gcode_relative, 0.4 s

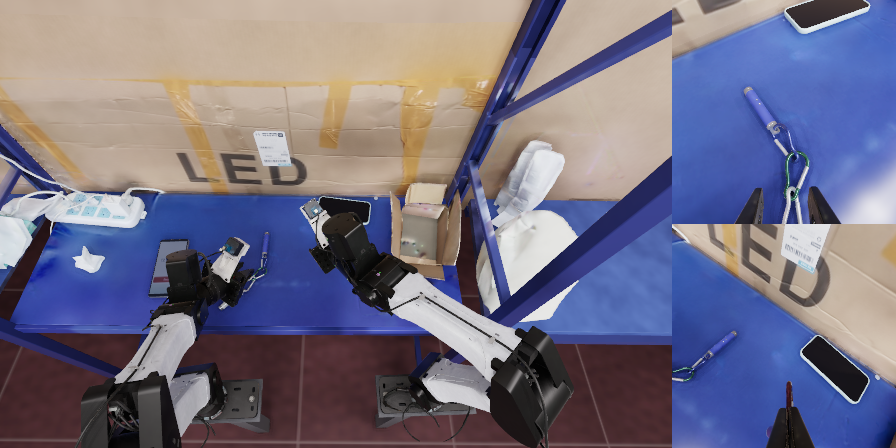R 305 -13 195, 76 36 -54, 54 -82 21, 3. L 276 174 72, 67 -45 -60, -58 -81 -4, 30. Camera -110 -15 897, 52 -3 -85, -3 -100 2

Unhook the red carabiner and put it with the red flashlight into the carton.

T1 G91 G1 X8.3 Y-65.0 Z34.5 A3.2 B3.5 C-15.1 S0.0
T2 G91 G1 X-15.2 Y12.9 Z24.2 A0.0 B-0.2 C3.9 S29.7
